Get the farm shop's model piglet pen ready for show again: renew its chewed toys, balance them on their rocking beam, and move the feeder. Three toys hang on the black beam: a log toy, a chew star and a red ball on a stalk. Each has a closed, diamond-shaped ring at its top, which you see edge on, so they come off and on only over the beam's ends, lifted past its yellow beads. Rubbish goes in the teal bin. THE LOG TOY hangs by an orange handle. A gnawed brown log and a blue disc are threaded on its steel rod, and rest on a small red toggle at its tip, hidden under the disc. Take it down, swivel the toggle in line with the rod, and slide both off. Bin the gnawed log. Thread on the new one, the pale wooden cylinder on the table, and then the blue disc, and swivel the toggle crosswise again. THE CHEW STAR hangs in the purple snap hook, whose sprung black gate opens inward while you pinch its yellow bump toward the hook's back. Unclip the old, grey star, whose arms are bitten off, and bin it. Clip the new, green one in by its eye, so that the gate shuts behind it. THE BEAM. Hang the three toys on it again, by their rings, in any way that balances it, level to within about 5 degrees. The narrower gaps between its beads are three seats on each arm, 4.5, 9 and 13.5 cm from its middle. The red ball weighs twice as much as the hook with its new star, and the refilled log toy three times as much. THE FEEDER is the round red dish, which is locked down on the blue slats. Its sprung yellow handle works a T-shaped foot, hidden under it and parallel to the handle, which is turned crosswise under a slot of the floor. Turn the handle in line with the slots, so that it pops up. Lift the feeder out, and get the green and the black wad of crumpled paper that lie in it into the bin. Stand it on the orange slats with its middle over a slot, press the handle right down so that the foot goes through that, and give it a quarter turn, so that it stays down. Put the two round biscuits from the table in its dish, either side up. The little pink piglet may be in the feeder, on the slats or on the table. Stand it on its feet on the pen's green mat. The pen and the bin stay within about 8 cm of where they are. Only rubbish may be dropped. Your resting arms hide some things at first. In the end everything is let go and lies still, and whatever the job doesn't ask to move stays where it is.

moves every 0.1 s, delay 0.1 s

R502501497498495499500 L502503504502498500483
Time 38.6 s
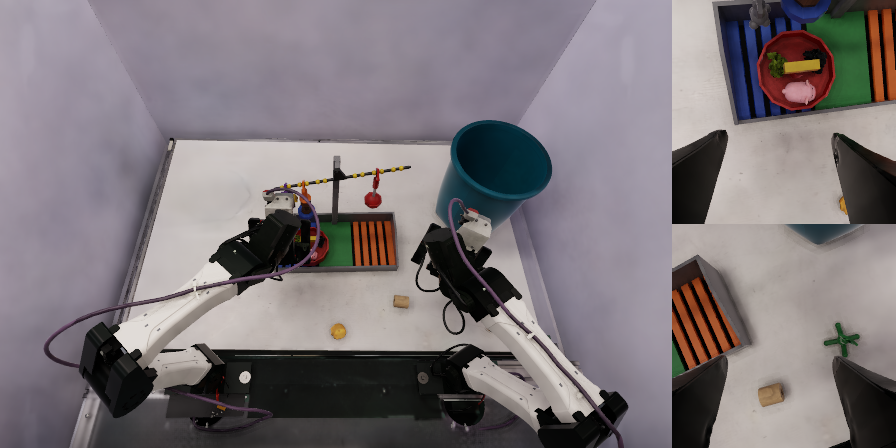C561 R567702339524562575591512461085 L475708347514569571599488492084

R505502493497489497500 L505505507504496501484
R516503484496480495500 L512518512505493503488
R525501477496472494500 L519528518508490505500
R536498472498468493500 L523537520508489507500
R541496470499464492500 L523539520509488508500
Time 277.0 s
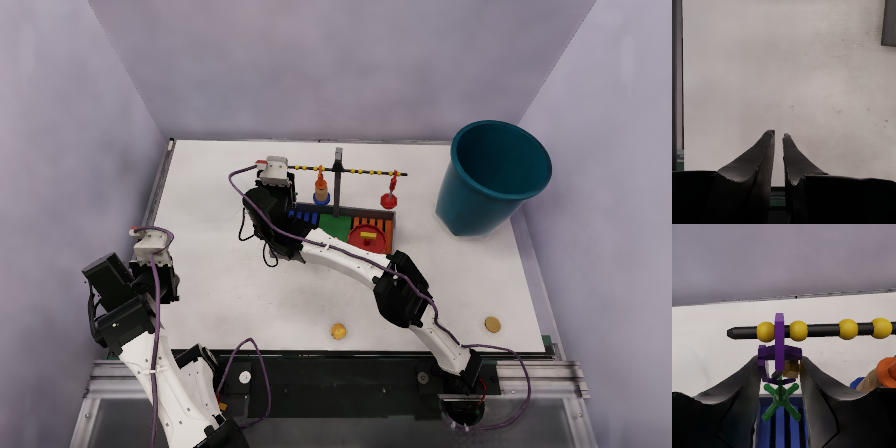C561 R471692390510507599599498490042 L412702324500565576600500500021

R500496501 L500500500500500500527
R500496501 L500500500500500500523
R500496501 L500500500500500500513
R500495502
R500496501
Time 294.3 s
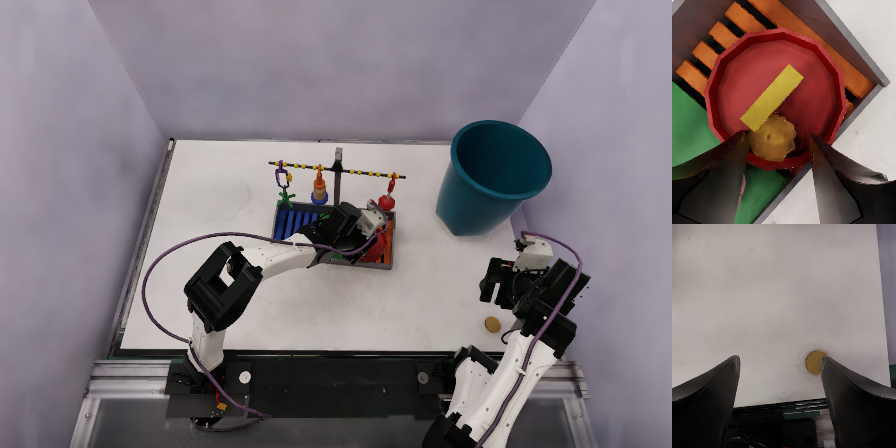C561 R597704321508570571599504486064 L522736361560567543558500419047

R520534483480547511500 L439468476501488500500
R520535481481549508500 L430473479500483501500
R522535480485552502500 L425480480499480502500
R524533480488553496500 L423483480498479503500
R525533480493554490500 L422485479498478503500
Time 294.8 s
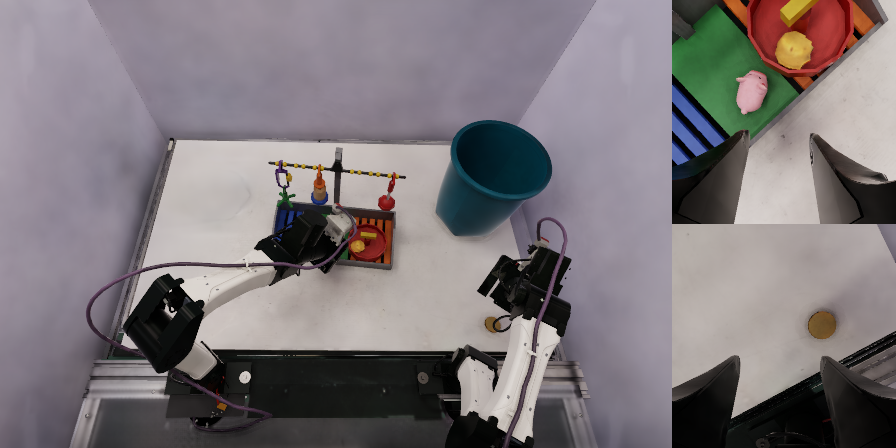C561 R602716317526585546581507441064 L500725350555566551568499427047

R528530482498553485500 L422487477498478503500
R529528483504552479500 L421488475497479504500
R530526484509550475500 L422490474497479504500
R528523486512542473500 L423491473496480504500
R527520487514536473500 L423494471495480505500
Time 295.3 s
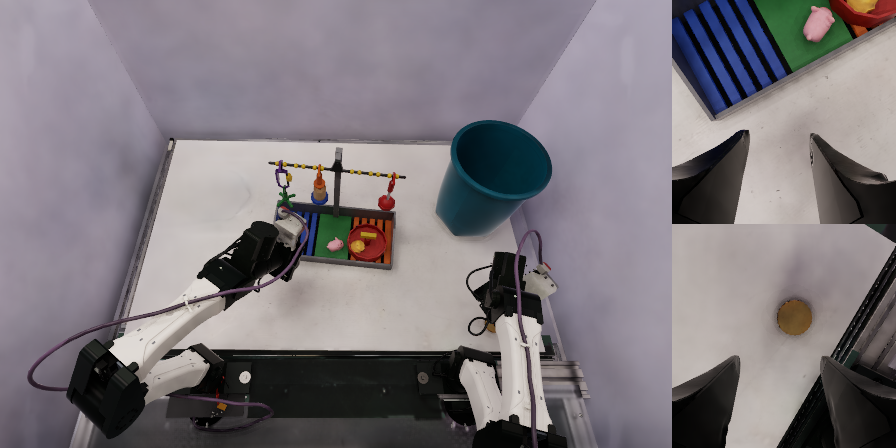C561 R606730311555581521541496409064 L473716343542564564584499446047

R522514489511526477500 L425495469494481505500
R517509491507518482500 L427496468494483504500
R514501494504512487500 L429496467493485504500
R513498494502508490500 L433497467493487503500
R512496494500506492500 L437495467493490503500
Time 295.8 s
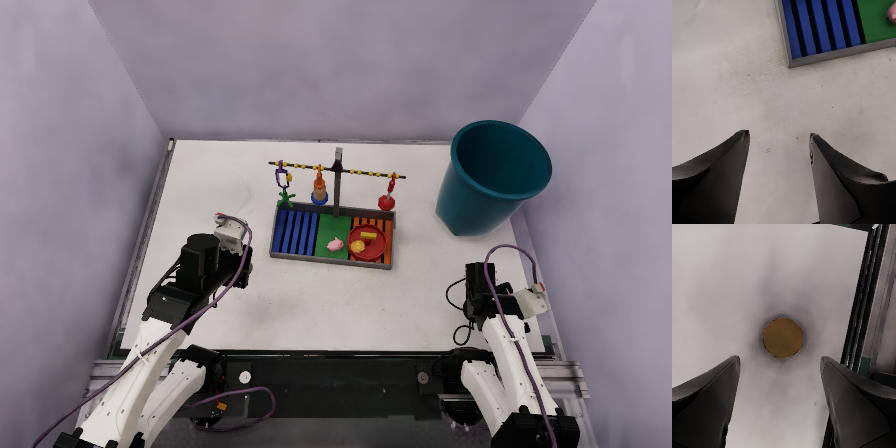C561 R609736308571569514520499402064 L447709336524563574595499470047

R510497493499504492500 L442489469495492502500
R510497493498503493500 L446482473498492501500
R509497493497503493500 L451478477501493501500
R508498493497502494500 L465482483501497501500
R506498494498502496500 L477486489500499501500
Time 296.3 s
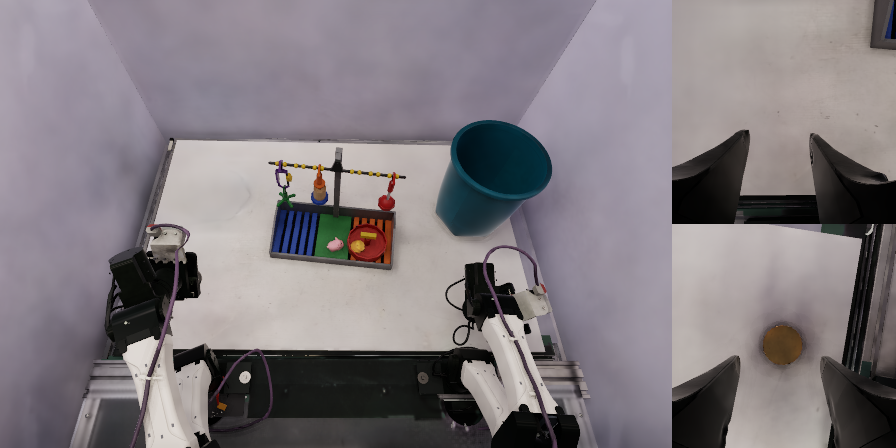C561 R610736308574566512516500401064 L416705326499565576600500502047

R503499495498501497500 L494490495500504500500
R502500497 L502494499499506500500
R500500497 L505495499500506500500
R499501498 L504494499500505500500
R499501498 L504494500501504500500
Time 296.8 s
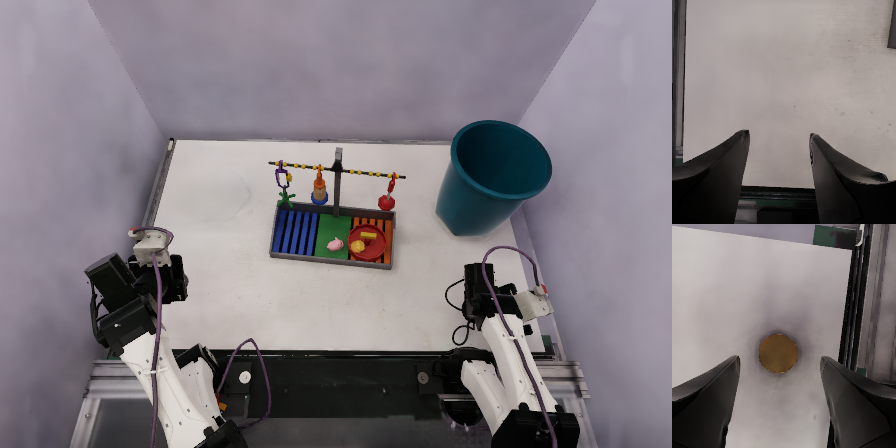C561 R612735307577563511514499401064 L411703324497565576600500504047

L503493500501504500500
L503494500501503500500
L502496500
hold
hold
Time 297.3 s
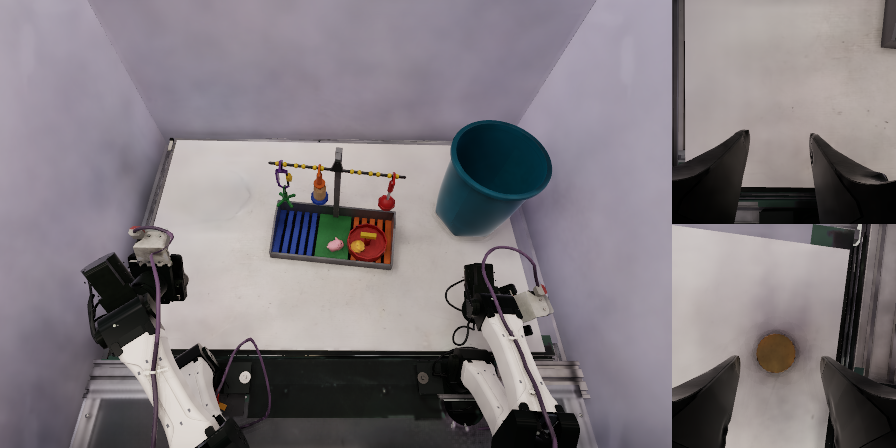C561 R612735307577563510514498401064 L412701324500564576600500500047

hold
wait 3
R500505504501499501500
R501509508502498501500
R502518510502498501500
R503524513504498501500
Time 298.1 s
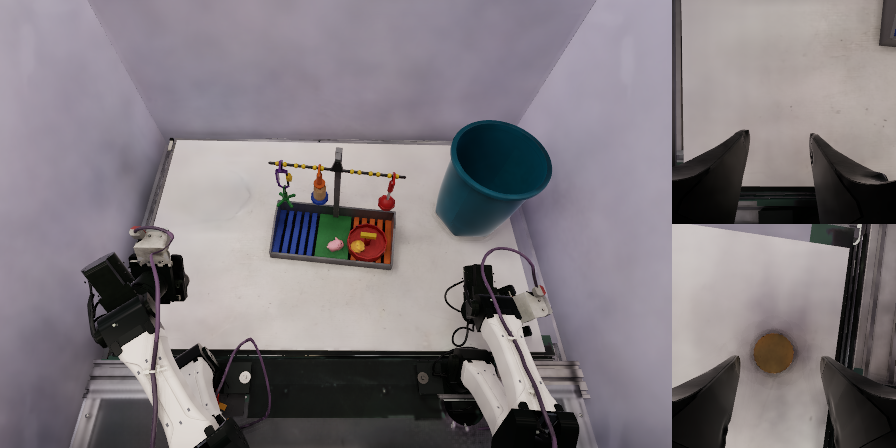C561 R612737307577563510515497401064 L412701324500565576600500500047

R504526512503499502500
R504524511503499502500
R503517511503499502500
R502512509503499502500
R501507509503499502500
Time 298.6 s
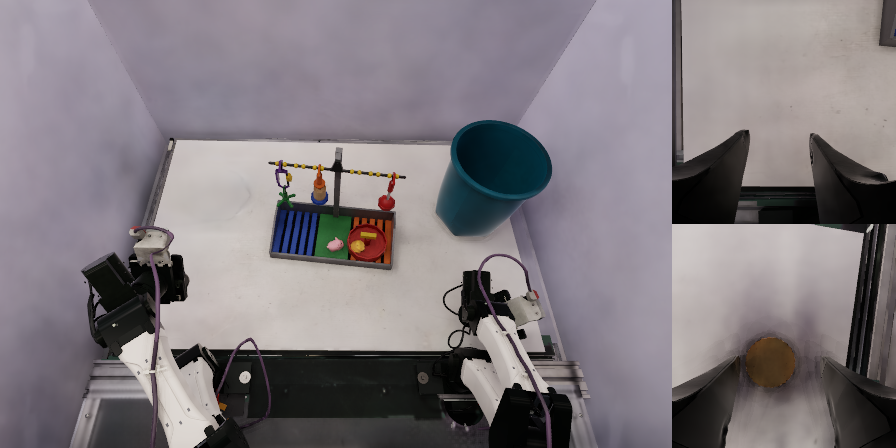C561 R613746306576564509515495401064 L412701324500565576600500500047

R501503508503500501500
R500501508503500501500
R500500507
R500500506
R500499506503500501500
